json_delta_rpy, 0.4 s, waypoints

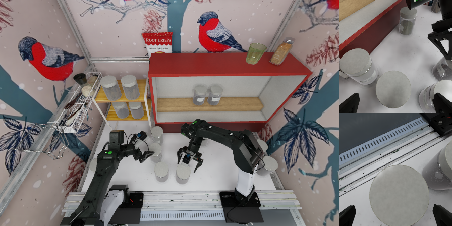R 139 -28 130, -63 33 -71, 49 87 -3, 91. L 226 179 193, 43 -74 -51, -86 -51 1, 92. Camera -123 66 883, 65 0 -76, -1 -100 0

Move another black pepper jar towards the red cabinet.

{"right": {"position": {"x": -22.1, "y": 15.5, "z": -66.0}, "rotation": {"roll": 0.4, "pitch": -0.5, "yaw": -0.5}, "grip": 1.00}, "left": {"position": {"x": 0.0, "y": 0.0, "z": 0.1}}}
